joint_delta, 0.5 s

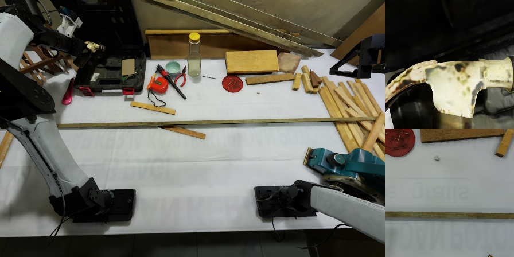R joints -13 76 96 -81 -6 -13, 281 -356 322, 48 -1 -88, 1 -100 1, 95. L joints 19 146 140 -49 14 36, 604 476 124, 60 -5 -80, -31 -93 -18, 31. Camera 63 10 539, 36 -1 -93, -2 -100 0

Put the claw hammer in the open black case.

L501545477522545505487
